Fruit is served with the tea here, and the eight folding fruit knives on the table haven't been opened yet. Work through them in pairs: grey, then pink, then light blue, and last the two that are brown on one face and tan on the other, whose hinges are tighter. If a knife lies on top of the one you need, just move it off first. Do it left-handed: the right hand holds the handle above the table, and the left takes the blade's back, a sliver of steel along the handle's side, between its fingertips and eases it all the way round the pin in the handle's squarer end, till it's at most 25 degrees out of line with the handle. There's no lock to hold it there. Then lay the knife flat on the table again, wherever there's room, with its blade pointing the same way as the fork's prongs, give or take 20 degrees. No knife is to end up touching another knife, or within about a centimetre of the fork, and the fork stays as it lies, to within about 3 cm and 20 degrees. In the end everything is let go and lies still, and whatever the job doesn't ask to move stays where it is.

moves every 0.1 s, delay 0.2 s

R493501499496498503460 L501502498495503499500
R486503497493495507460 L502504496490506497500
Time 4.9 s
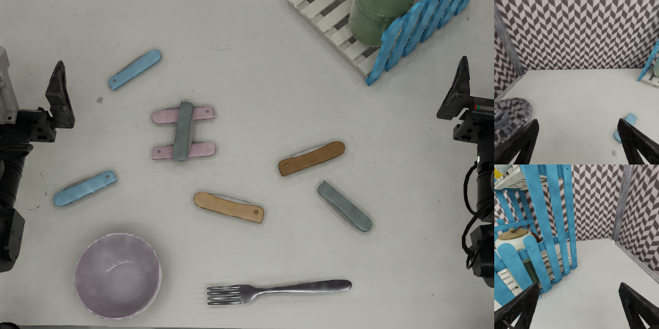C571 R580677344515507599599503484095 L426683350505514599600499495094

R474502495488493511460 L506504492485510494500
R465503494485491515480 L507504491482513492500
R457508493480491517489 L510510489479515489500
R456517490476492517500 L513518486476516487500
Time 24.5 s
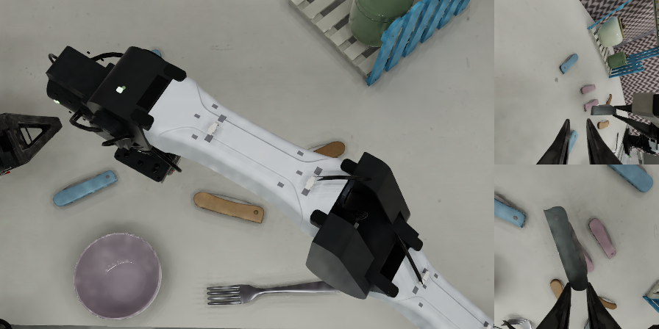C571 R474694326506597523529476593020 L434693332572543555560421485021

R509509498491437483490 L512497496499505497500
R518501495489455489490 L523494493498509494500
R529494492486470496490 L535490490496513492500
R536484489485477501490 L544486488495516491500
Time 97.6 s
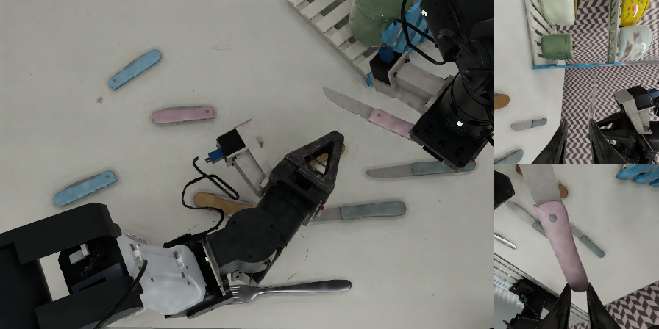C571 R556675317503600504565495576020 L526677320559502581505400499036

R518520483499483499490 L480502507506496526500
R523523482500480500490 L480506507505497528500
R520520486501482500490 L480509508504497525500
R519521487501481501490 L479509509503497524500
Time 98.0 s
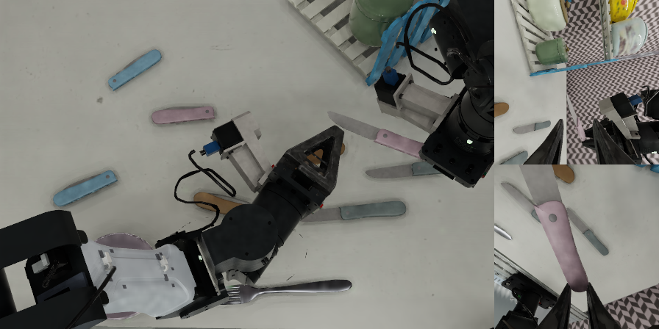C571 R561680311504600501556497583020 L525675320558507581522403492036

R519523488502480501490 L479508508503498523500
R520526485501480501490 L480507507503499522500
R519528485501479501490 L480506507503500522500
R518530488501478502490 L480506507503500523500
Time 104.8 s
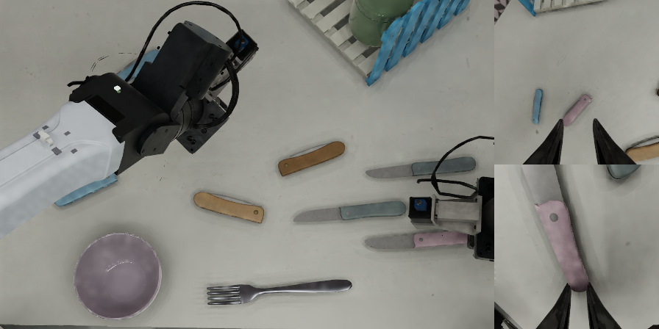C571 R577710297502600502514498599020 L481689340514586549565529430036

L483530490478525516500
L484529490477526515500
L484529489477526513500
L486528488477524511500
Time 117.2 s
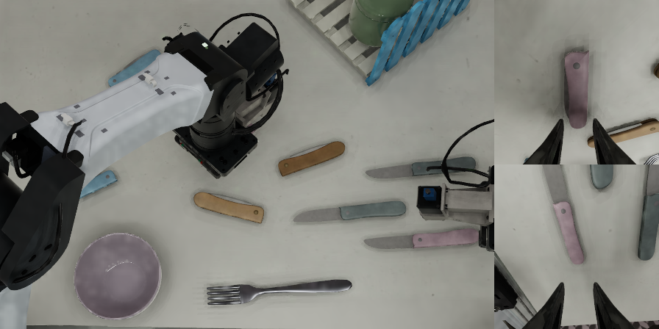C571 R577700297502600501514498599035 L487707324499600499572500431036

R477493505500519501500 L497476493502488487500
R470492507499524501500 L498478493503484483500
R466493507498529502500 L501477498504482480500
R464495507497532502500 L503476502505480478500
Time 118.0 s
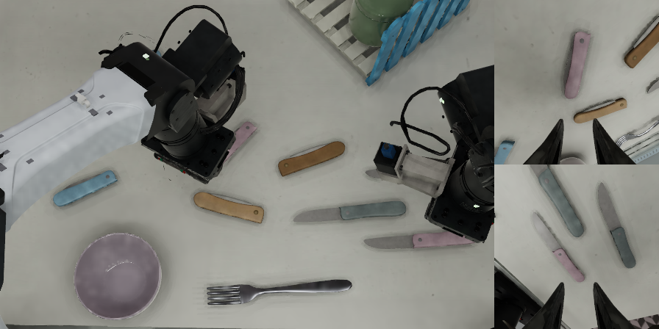C571 R559694303500600503548498588035 L484699318523597500586480453036

R470501505498527500500 L508475505504487480500
R470502507498527500500 L508475506504488480500
R467503508498527500500 L507475505504488479500
R469503508498522500500 L504478502504490482500
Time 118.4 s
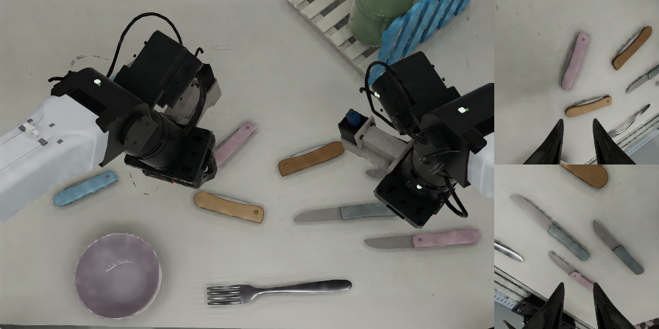C571 R548693306500600502569499572035 L484696317539592505588465467036

R466504509499523500500 L503474502504489480500
R465504509499525500500 L505471503504489479500
R468504508499522500500 L504474503504491481500
R466505509498523499500 L504472503504491480500
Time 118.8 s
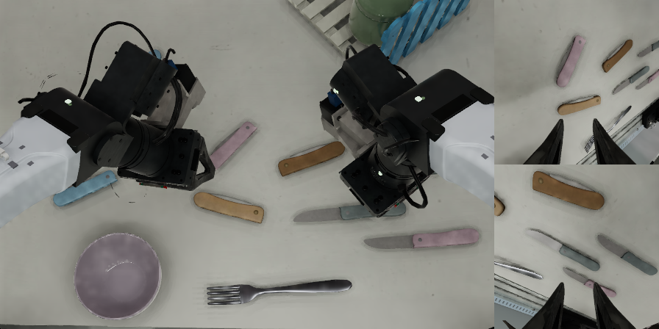C571 R535692309499600501583500555035 L482693314552585510584451479036

R464506509498525499500 L504471502504491478500
R468507508498521499500 L502473502504492480500
R466509507498522499500 L502470501504492479500
R466509507498524499500 L503468500504492477500
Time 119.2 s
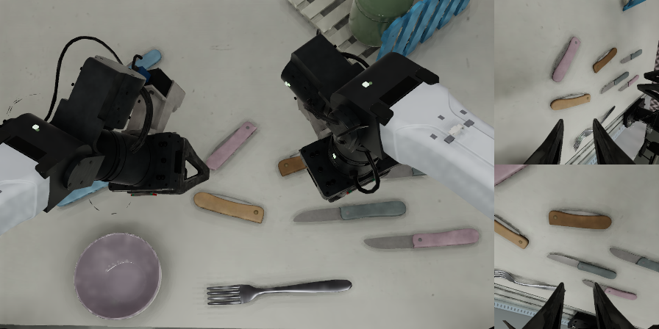C571 R525692312499600501592500540035 L481691312562577514579439488036

R470509507499521499500 L503471500504494480500
R467511506499522499500 L502468499504494478500
R466512506498524498500 L502465499505494476500
R471512507498520498500 L501470499505495479500
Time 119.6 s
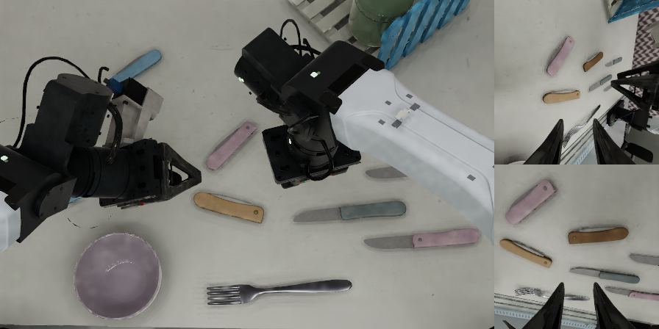C571 R516693315498600501598501522035 L481687310572567518569427495036

R469514506498522498500 L501466497505496477500
R469516505498525498500 L500462497505497475500
R463518508498528498500 L497460493504498472500
R461521507498529497500 L497456491504499470500
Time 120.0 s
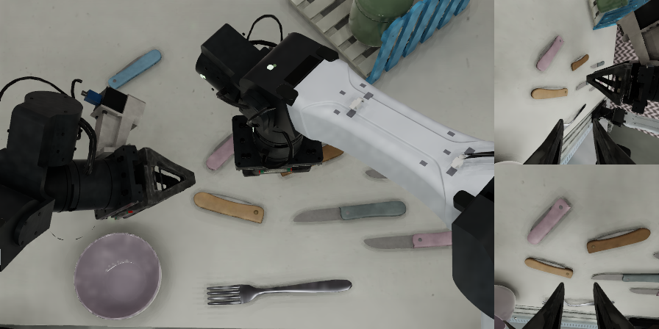C571 R505694318498600500600502502035 L479683307582553522554416502036

R466523505497530497500 L497454489505502470500
R472523504497529497500 L497455488505505471500
R482520501498523496500 L498459490506506477500
R488518500498518496500 L499461489507508480500
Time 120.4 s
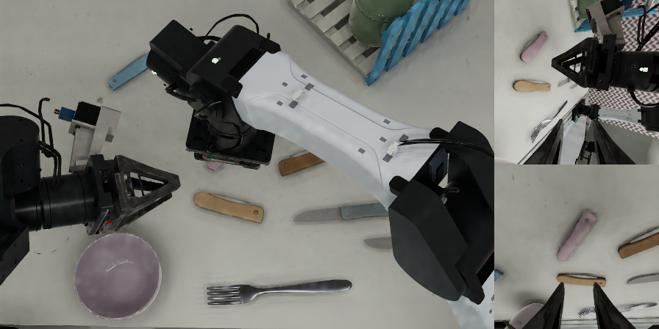C571 R491698322497600500596503473035 L476675304592530525528404508036

R492517498498514496500 L499463489508508482500
R494516498498511496500 L497466489508508484500
R495516498499509496500 L497469490508507487500
R496516497499507496500 L497471491509506489500
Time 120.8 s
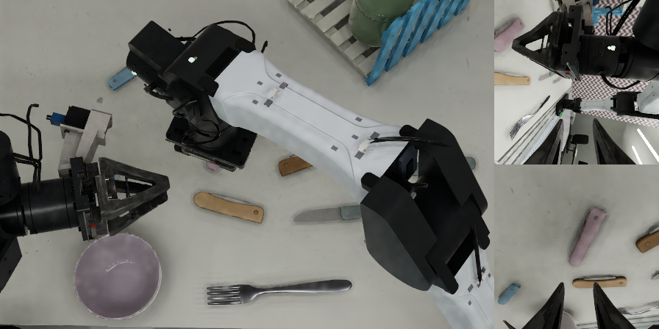C571 R488700322497600500592503461035 L475670301596516520515402509036

R498515497499505496500 L497474491509507491500
R499514497499503497500 L497477491509507492500
R500514498499501497500 L497477492509507492500
R501514498499501497500 L497480492508507493500
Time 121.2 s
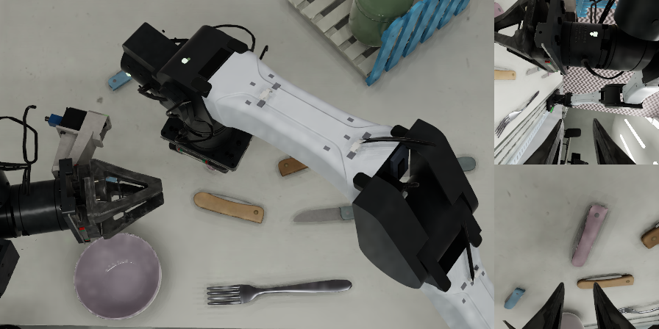C571 R487700322497600500590502456035 L474666300598508516506401508036

R501514498499501497500 L497483494508505495500
R501514498499501497500 L498484495509503497500
R501514498499500496500 L499487496509502498500
R501514498499500496500 L499490497508501499500
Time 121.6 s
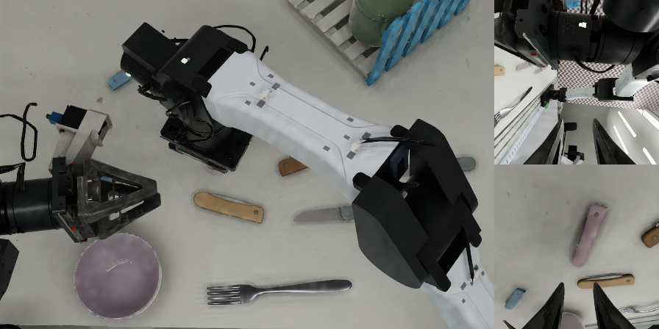C571 R487700322497600500590502456035 L474664298599503511502400508036

R501514498499500496500 L498490498508501499500
R501513498499500497500 L498491498508501499500
R500513498500500497500 L498491498508500499500
R500512498 L499491499507500499500
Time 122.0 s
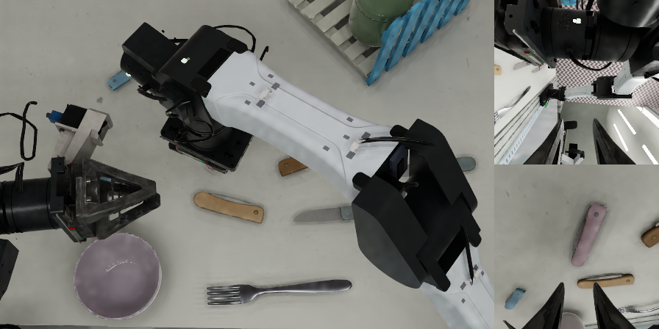C571 R487701322498600499590502456035 L474663298599502510501400508036

R500510499 L499492499507500499500
R500510499 L498492499507500499500
R501510499 L498492499507500499500
R501510499 L499493499507500499500
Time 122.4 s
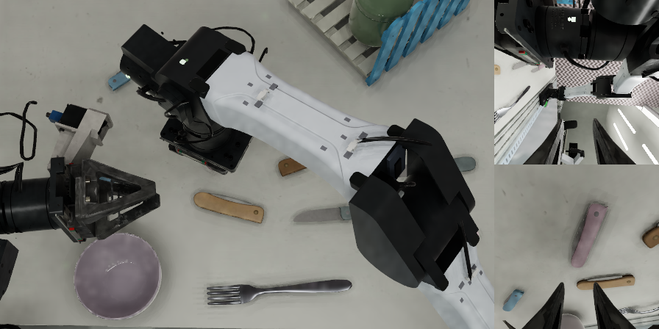C571 R487701322498600499590501456035 L474663298599502510501400507036

R501510499 L499493500507500500500
R500510499 L499493500507500500500
R501510499 L498493500507500500500
R501510499 L498492500507500499500
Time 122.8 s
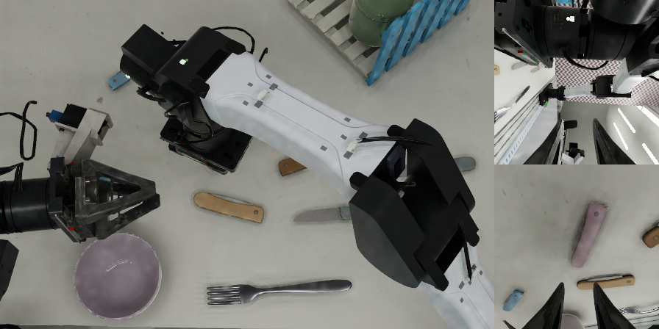C571 R487701322498600499590501456036 L474663298599502510501400508036

R502510499 L499491500508500499500
R502510499 L499491500508500499500
R502510499 L498492499508499500500
R501509500 L498492499507499500500
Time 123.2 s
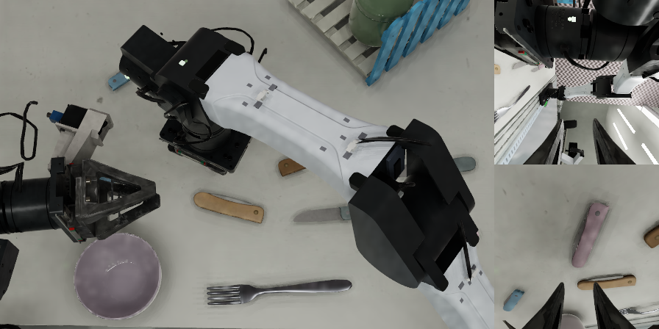C571 R487701322498600499590501456036 L474663298600502510501400507036

R501509500 L498492499507499500500
R501509500 L499492500507499499500
R501508500 L499492501508499499500
R500513500500501498500 L499492501508499499500
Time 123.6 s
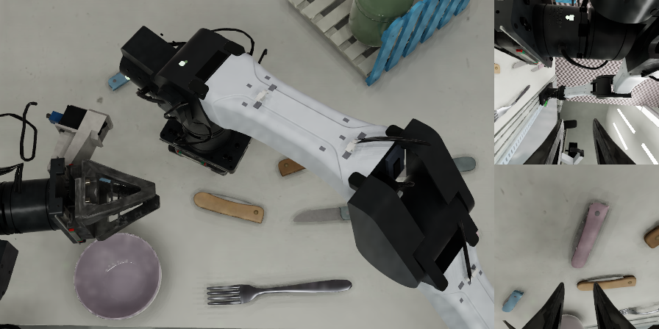C571 R487702322498600499590501456036 L474663298599502510501400508036

R498517500 L499493501507499500500
R498518500 L499493500507500500500
R499518499 L499493500507499500500
R500516500 L499492500508499500500
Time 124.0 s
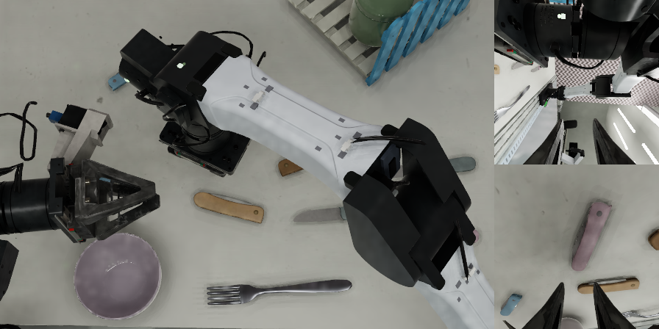C571 R486704322499600499589501455036 L474663298599502510501400508036

R500515500 L499491500508499500500
R500513501 L499491500508499499500
R501513500 L499491501508499499500
R501514500 L499491501508499499500
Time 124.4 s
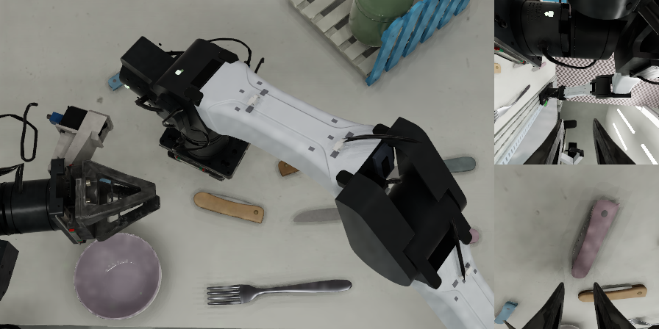C571 R486708322499600499589500455036 L474663297599502510501400508036

R501512500 L499492501507499500500
R501509500 L499492501507500500500
R501507500 L499492501507499500500
R502506500 L499491501508499499500
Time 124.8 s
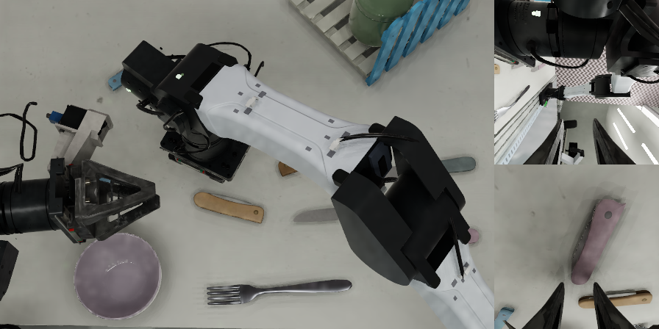C571 R486709322499600499589501455036 L474663298599502510501400509036

R502506499 L499491501508499499500
R502506499 L499491501509499499500
R502505499 L499492501508499500500
R501504500 L499492500507499500500
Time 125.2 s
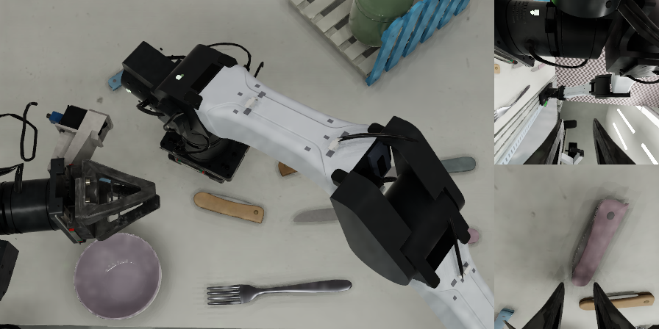C571 R486710322499600499589501455036 L474663298600501510501400507036

R502504500 L499493500507500500500
R502504500 L499491500508499500500
R502504500 L499491501508499499500
R502504500 L499491501508499499500
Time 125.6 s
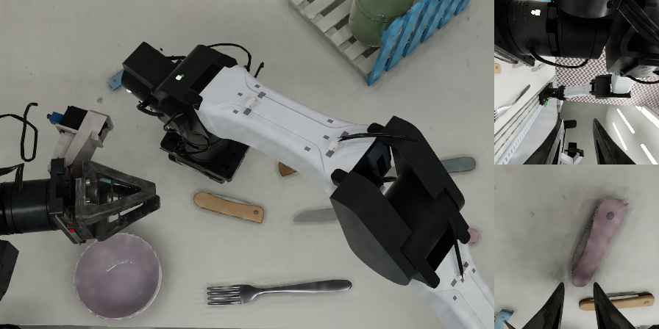C571 R486710322499600499589501455036 L474663298599502510501400508036

R502504500 L499491501508499499500
R501504500 L499492500508499500500
R501503500 L499492500507500500500
L499492500507500500500
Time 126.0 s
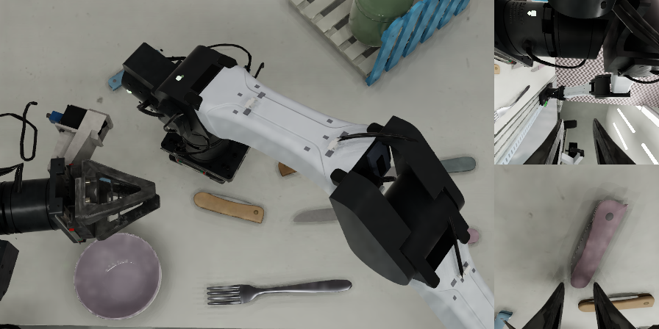C571 R487711322500600499589500455036 L474663298600502510501400508036

L499491501508499500500
L499491501508499499500
L499490501509499499500
L499490501509499499500
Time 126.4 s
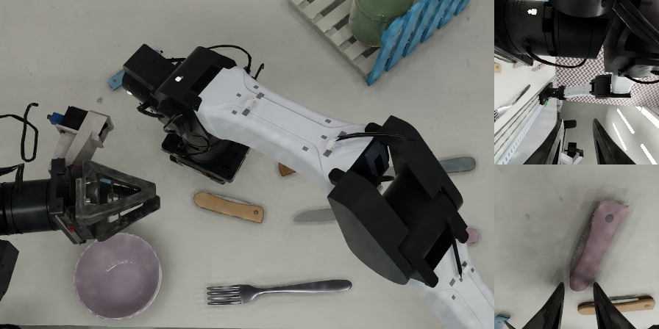C571 R487711322500600499589500455036 L474663298599502510501400509036

L499491500508499500500
L499492500507499500500
R500500499500501500464 L499492500507499500484
R500500499500501500464 L499491501508499499484
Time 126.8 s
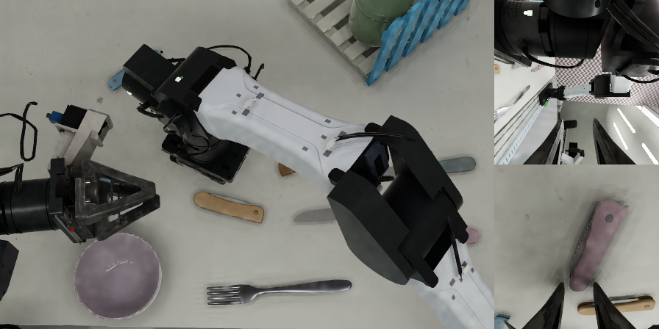C571 R487711322500600499589499455036 L474663297599502510501400508036

R500500500500501500481 L499491501508499499491
R500499500499500500481 L499491501508499499500
R500499500499500500481 L499492501508499500500
L499493501507499500500
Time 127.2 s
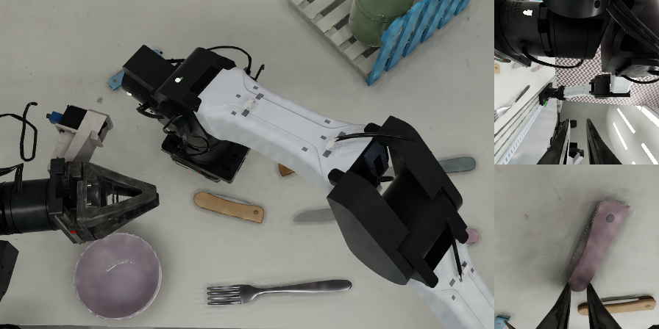C571 R487711322500600499589499454020 L474663298600501510501400508021

R499493500 L499493501507499500500
R500487500 L499492501508499500500
R499472500 L499491501508499500500
R499459500 L499491501508499500500
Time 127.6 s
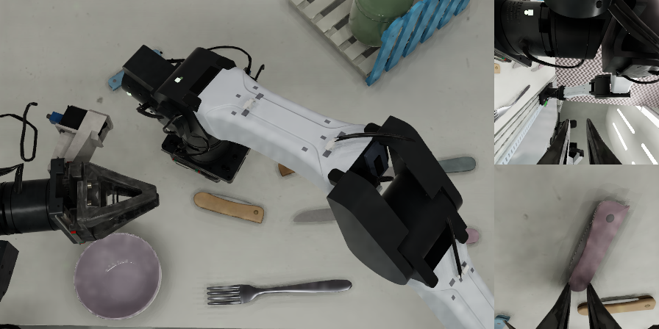C571 R487711322500600499589499454020 L474663298599502510501400508021

R500465499 L499491501508499499500
R509472495500495500490 L499490501509499499500
R518479490501490500490 L499490501509499499500
R528471487503483501490 L499491501508499500500
